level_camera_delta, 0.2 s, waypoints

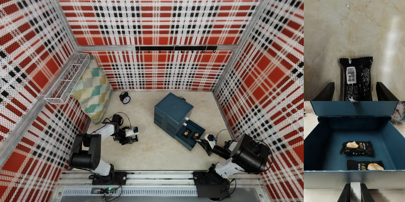R 342 856 336, -69 37 61, 67 1 75, 13. L -153 868 369, 50 86 9, 18 0 -98, 61. Camera 895, 0 77 64, 100 0 0

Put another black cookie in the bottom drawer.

R501500501501500499487 L499511500500499501493
